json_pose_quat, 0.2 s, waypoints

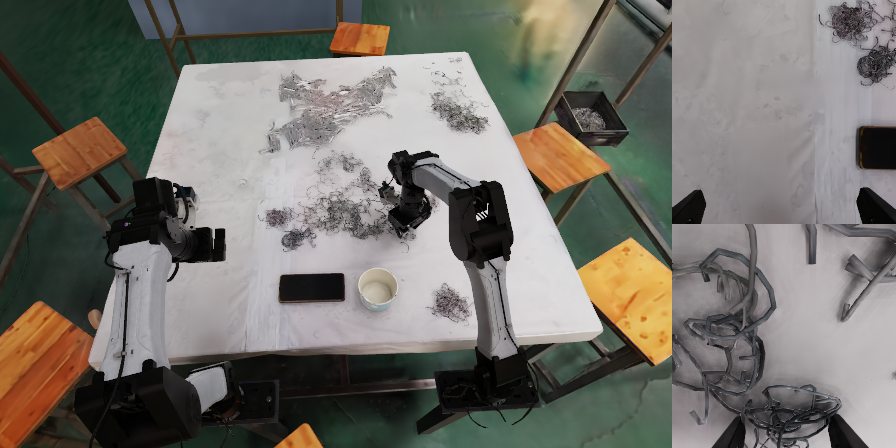R 420 -173 14, -7 -4 -100, 54 -84 0, 52. L 272 322 207, 43 0 -90, 1 -100 0, 94. Camera -139 37 868, 57 -1 -82, -5 -100 -2
{"right": {"position": [0.420, -0.173, 0.014], "rotation": [0.010, 0.960, 0.279, -0.037], "gripper": 0.052}, "left": {"position": [0.272, 0.322, 0.207], "rotation": [0.002, -0.975, -0.004, -0.223], "gripper": 0.094}}

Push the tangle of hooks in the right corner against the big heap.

{"right": {"position": [0.427, -0.168, 0.012], "rotation": [0.007, 0.960, 0.279, -0.032]}, "left": {"gripper": 0.095}}
